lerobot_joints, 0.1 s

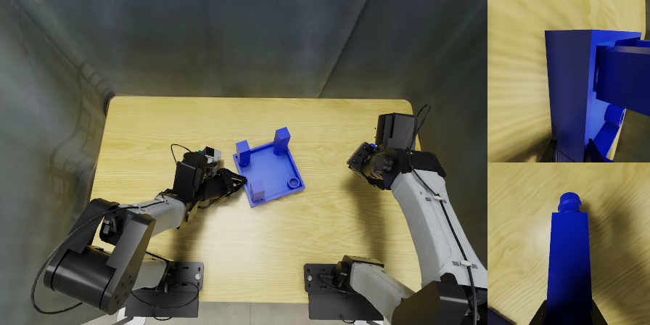R joints -7 75 50 -46 5 31, 274 -280 102, 32 -13 -94, -62 -78 -10, 29. L joints -19 90 18 25 36 -56, 250 37 23, 33 -74 -58, 20 -55 81, 23. Camera 39 25 781, 33 1 -94, 1 -100 0
{"right_j1.pos": -7.2, "right_j2.pos": 74.7, "right_j3.pos": 50.0, "right_j4.pos": -45.8, "right_j5.pos": 5.1, "right_j6.pos": 31.2, "right_grip.pos": 31, "left_j1.pos": -19.2, "left_j2.pos": 89.8, "left_j3.pos": 18.4, "left_j4.pos": 25.4, "left_j5.pos": 36.4, "left_j6.pos": -56.3, "left_grip.pos": 25}

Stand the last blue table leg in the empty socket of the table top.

{"right_j1.pos": -5.4, "right_j2.pos": 78.8, "right_j3.pos": 63.3, "right_j4.pos": -59.6, "right_j5.pos": -2.0, "right_j6.pos": 41.6, "right_grip.pos": 0, "left_j1.pos": -19.5, "left_j2.pos": 90.4, "left_j3.pos": 17.8, "left_j4.pos": 23.9, "left_j5.pos": 34.5, "left_j6.pos": -56.4, "left_grip.pos": 21}
